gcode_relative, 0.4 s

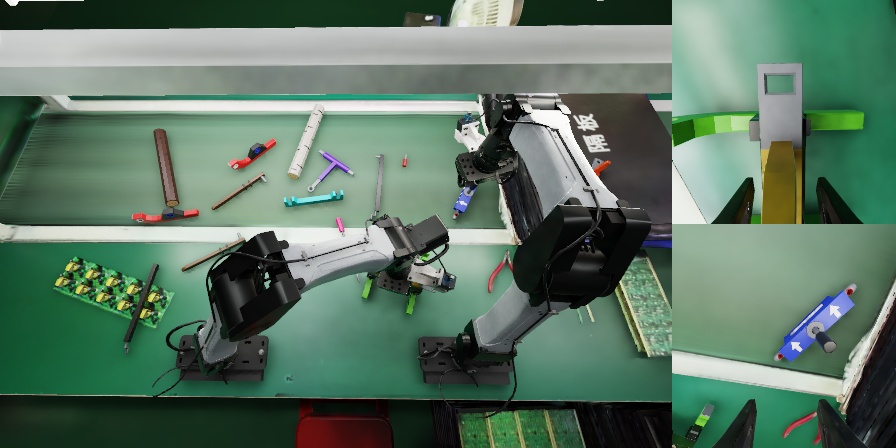R 372 -297 147, 8 -4 -100, 24 -97 6, 46. L 160 -137 51, -9 -25 -96, -94 34 0, 46. Camera 3 5 773, 38 2 -92, 1 -100 -2

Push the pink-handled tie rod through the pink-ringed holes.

T1 G91 G1 X0.0 Y0.0 Z0.0 A0.0 B0.0 C0.0 S45.6
T2 G91 G1 X-0.9 Y-1.1 Z0.5 A-0.3 B0.1 C-0.3 S41.2
